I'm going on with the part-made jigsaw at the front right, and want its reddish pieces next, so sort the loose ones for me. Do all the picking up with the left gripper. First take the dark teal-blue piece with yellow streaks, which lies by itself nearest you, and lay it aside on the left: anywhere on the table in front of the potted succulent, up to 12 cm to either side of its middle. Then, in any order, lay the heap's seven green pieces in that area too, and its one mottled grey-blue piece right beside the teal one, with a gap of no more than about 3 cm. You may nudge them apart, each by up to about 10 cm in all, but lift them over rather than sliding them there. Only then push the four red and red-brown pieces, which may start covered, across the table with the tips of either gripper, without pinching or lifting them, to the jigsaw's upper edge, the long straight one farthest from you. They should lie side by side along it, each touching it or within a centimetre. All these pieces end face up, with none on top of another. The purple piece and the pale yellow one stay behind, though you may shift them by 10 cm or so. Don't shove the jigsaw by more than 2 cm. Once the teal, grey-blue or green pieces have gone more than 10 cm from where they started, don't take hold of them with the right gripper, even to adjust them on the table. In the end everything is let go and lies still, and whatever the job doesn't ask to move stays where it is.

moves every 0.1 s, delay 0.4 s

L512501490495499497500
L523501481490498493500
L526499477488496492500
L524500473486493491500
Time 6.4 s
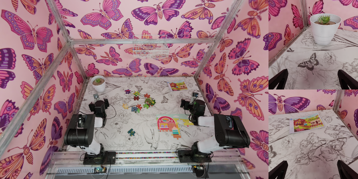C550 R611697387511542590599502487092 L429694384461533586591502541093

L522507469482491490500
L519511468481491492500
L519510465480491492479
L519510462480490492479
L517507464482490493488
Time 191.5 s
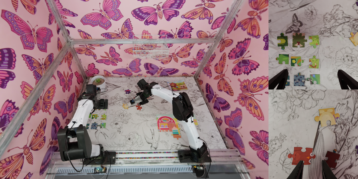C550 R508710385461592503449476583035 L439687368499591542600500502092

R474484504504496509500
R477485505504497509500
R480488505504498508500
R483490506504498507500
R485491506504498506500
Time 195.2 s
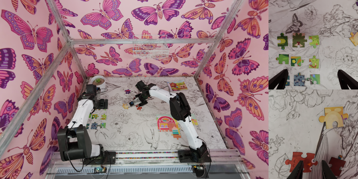C550 R507715385464593502446478581035 L439687368499591542600500502092

R488492502501499505500
R488492502501499505500
R489492502501499505500
R489492502501498505500
R489492502501499505500
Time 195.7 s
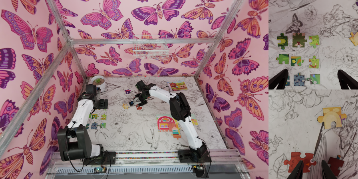C550 R507714386463593503446476581035 L439687368499591542600500502092

R489492502501499505500
R488492502501499505500
R489492502501499505500
R489492502501499505500
R488495501501498505500
R488498501501498505500
R488501501500498505500
R488504501500498505500
R488505500500498505500
R488502500501498505500
R489499500501498505500
R489498500500498505500
R489497500500498505500
R489497499500498504500
R490496500501498504500
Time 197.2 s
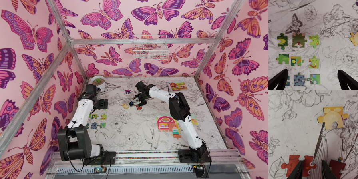C550 R506716386463593503447476581035 L439687368499591542600500502092

R490496500501498504500
R490496500501498504500
R490496500501498504500
R490496500501498504500
R491496500500499504500
R492497499500499503500
R494497500
R495498500
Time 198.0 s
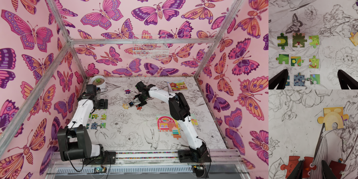C550 R506717386462593502446476581035 L439687368499591542600500502092

R496498501
R496497501
R496497501
R496497501
R496497501
R496497501
R496497501
R496497501
R497498501
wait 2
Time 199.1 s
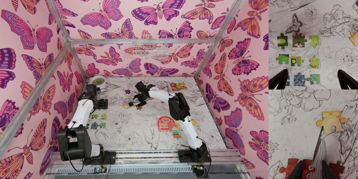C550 R505716385460592502446475580035 L439687368499591542600500502092

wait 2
R502502500
R504504499499500499500
R506507498499500498500
R506510497498500497500
R507513496497501497500
R507512496497501497500
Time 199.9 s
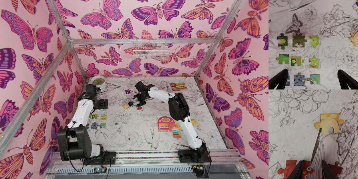C550 R503716386459591502446474580035 L439687368499591542600500502092

R506509497498500497500
R506507497498500497500
R506507497498500497500
R506507497498501497500
R506507497498501498500
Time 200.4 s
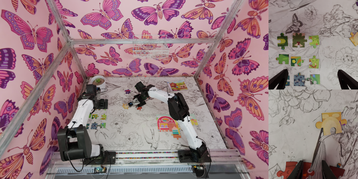C550 R504717385460591501446475580035 L439687368499591542600500502092

R506507497
R506507497498500497500
R506507497498500497500
R506507497
R506507497
R506507497
R506507497
R506507497
R508506500499501498500
R511505503
R516505505
R520505505
R527505508
R533505511500501497500
R541504514501504496500
R548504516501507494500
R553504517502509494500
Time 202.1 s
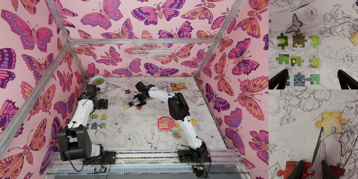C550 R504717386458591500446475580035 L439687368499591542600500502092

R555503518502510493500
R556504516502510493500
R556504516502510493500
R556503514502510493500
R556502515503510493500
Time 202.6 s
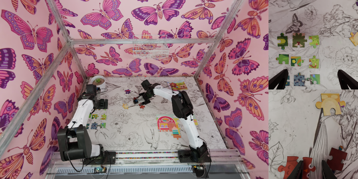C550 R514717390455589500450475583035 L439687368499591542600500502092

R555502513502510493500
R556502511502511493500
R556502509502511493500
R556502507502511493500
R557502506502511493500
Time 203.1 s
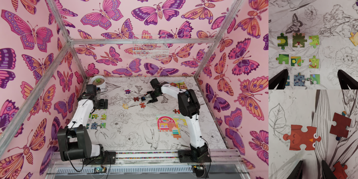C550 R530718396455589505460476589035 L439687368499591542600500502092

R557502505501511493500
R557502503501513493500
R557502502501514493500
R557502499501517492500
R557502498500520492500
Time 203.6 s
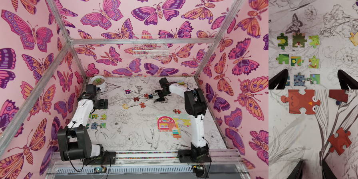C550 R547718400456589510472476593035 L439687368499591542600500502092

R557502495499523493500
R558502494499524493500
R558502490499525493500
R557502488499525493500
R554502486499527493500
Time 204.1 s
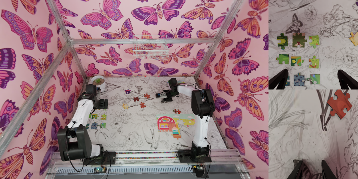C550 R564718401459590518488475596035 L439687368499591542600500502092

R552502485498528493500
R549502481499518494500
R547501478499508494500
R545501473499499494500
R539501471499494494500
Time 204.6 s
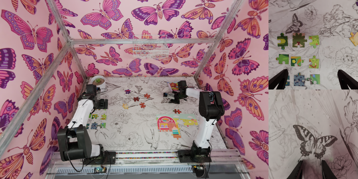C550 R581718398466590527514476596035 L439687368499591542600500502092

R528501473498493494500
R521502473498499495500
R518502474497504496500
R518502473497508496500
R517502477496509496500
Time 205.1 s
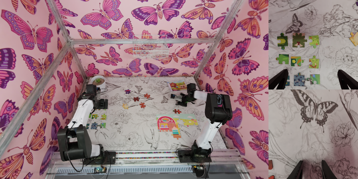C550 R595718393469590531522475594035 L439687368499591542600500502092

R515502479497509496500
R514502481497510497500
R514502480497511497500
R514502481496511497500
R513502481496511497500
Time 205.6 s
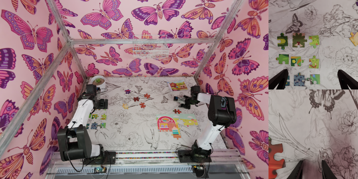C550 R600718388472590532523474594035 L439687368499591542600500502092

R512502483496509497500
R510502484496507497500
R509502486497506497500
R508502487497505497500
R508502487497504497500
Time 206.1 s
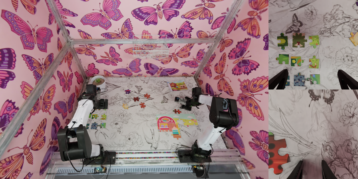C550 R602718385474591534531475592035 L439687368499591542600500502092

R508502487496504497500
R508502487496504497500
R508502487496504497500
R508502487496504497500
R508502487496504497500
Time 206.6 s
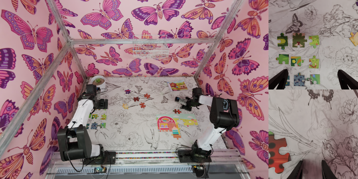C550 R603718385475590534533475591035 L439687368499591542600500502092

R507502487497503497500
R505502490497502498500
R502502494
R501502497
R501501497
R501501497
R500501497
R500501497
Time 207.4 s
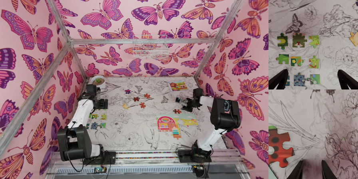C550 R604718383478592533535476590035 L439687368499591542600500502092

R500501497
R501501497
R501501497
R501501497
R500501497
R502490504503500499500
R503479512508500498500
R504469520513500497500
R504458530518500497500
R502452532521499498500
R501449531521499498500
R487456536518494499500
R473464540514490500500
R463471542511487501500
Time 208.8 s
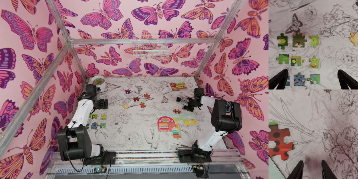C550 R606714382482592535536473589035 L439687368499591542600500502092

R455480539508485502500
R454489533505485502500
R453491530504485503500
R462489526505488503500
R460487525505487503500
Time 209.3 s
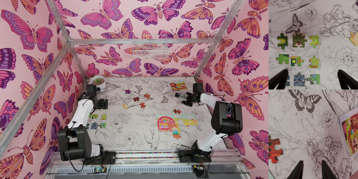C550 R600704391481588543528463588035 L439687368499591542600500502092

R456487524505486503500
R448488525505484503500
R456489521505487503500
R456490518505487503500
R454489517505487504500
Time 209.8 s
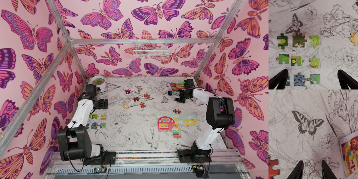C550 R587705396475589537516466593035 L439687368499591542600500502092

R447489519505485504500
R454490517505487504500
R454490514505487504500
R452490511504486504500
R444490511504485505500
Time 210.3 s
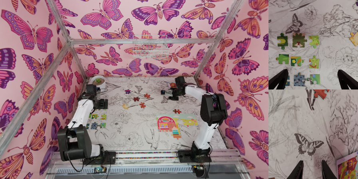C550 R572704399471590532503467595035 L439687368499591542600500502092

R451490511505487505500
R454490507504488505500
R455490506504488506500
R450489506505487506500
R445489504504485506500
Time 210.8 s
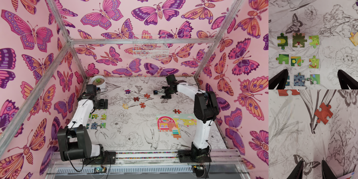C550 R556704401467591526489469594035 L439687368499591542600500502092

R445490501504485507500
R446489500504486507500
R447490497503486507500
R446489497503486507500
R443489494503485508500
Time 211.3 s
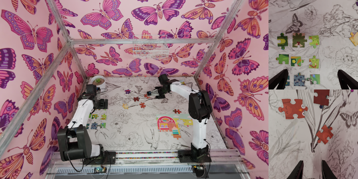C550 R543704400465591522478469593035 L439687368499591542600500502092

R442490491503485508500
R443491489502485508500
R448500489500486507500
R456507491499488506500
R465511492498490505500
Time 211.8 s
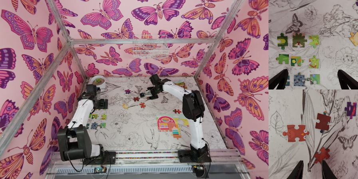C550 R527703396462591517466469589035 L439687368499591542600500502092

R472512494498492505500
R475508497499494506500
R477504500500494507500
R477500502501495508500
R478496503502495508500
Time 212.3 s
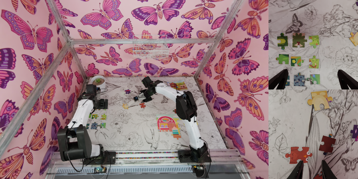C550 R516708391461592508456474586035 L439687368499591542600500502092

R478493503503495508500
R481494504503496508500
R483495505503496507500
R486497506503497506500
R488499506503497505500
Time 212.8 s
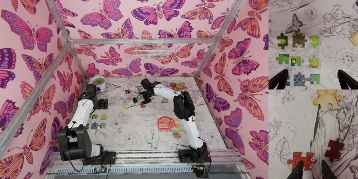C550 R515712389463593505455477586035 L439687368499591542600500502092

R491501507503498504500
R490501507503498504500
R490500507503498504500
R489500506503497505500
R489500506503497505500
R488500505503497505500
R487500505503497505500
R487499505503497505500
R488499506503497505500
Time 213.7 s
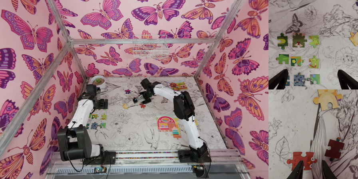C550 R515712389464593505454477586035 L439687368499591542600500502092

R488499506503497505500
R488499506503497505500
R487499506503497505500
R488499506503497505500
R488499506503498505500
R489498506503498505500
R489498506503498505500
R490498505502498505500
R490498505502498505500
R490498504502498505500
R489498504502498504500
R489498504502498504500
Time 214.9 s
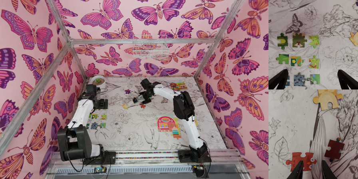C550 R515713390463593506454477586035 L439687368499591542600500502092

R490498504502498505500
R490498505502498505500
R490498505502498504500
R489498504502498504500
R490498504502498505500
R490498505502498505500
R490501505502498504500
R489504504502497504500
R489507504502497504500
R489508504502497505500
R489508503502497505500
R490505503502497505500
R489502504502497505500
R489500504502497505500
R489500504501497505500
R489500504501498505500
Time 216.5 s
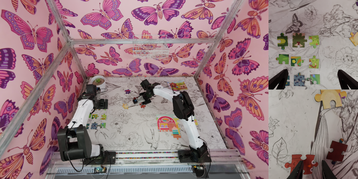C550 R515715390463593505454477586035 L439687368499591542600500502092

R489499504501498505500
R488498504502498505500
R488497504502498505500
R488497504502498505500
R489497505502498505500
R489497505502498505500
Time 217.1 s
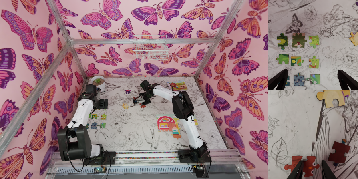C550 R515717389464593505453477585035 L439687368499591542600500502092

R489497505502498505500
R489497505502498505500
R490497504502498505500
R492497502501498504500
R494497502501499503500
R495497501
R495497501
R495497501
R495497501
R495497501
R495498501
R496498501
R496498500
R496498500
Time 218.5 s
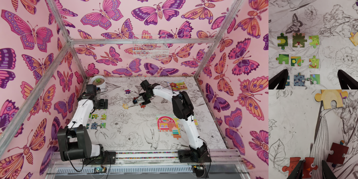C550 R514717390462592505453476585035 L439687368499591542600500502092

R496498500
R496498500
R496498500
R496498500
R496498500
R496498500
R496498500
R496498500
R496498500
R497498500
R497498500
R498499500
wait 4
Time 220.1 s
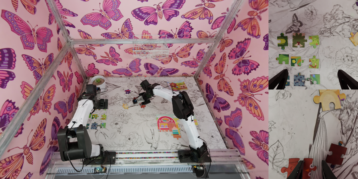C550 R514716390461592505453475585035 L439687368499591542600500502092

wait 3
R500502499
R500505498499499499500
R501505498
R502507497
R501508497
R501507497
R501506497
R502506497
R502507496
R502507496
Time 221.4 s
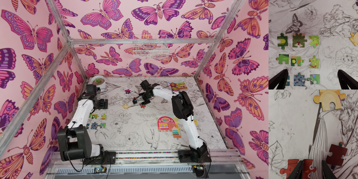C550 R513717390461592505453475585035 L439687368499591542600500502092

R502506496
R502507496
R502507496
R502507496
R502507496
R502506496
R502506496
R502506496
R502506496
R502505496
R502506494498500499500
R503506493
R503506493
R503506493
R504505494498500497500
R505505494498500497500
R505505494498500497500
R505505494498500497500
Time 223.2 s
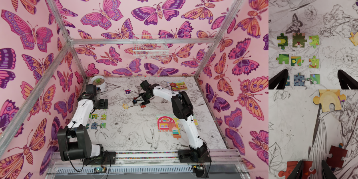C550 R513718390459591505453474584035 L439687368499591542600500502092

R505505494498500497500
R505505494498500497500
R505505495498500497500
R504505495498500497500
R504504496
R504503497
R504503497
R504503497
R504503497
R504503497
R504503497
R504503497
R503503497
R503503498
R502503498
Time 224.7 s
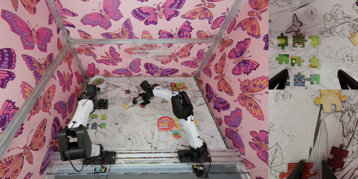C550 R513718390460591505453475584035 L439687368499591542600500502092

R502503499
R502503499
R502503499
R502503499
R502503499
R502503499
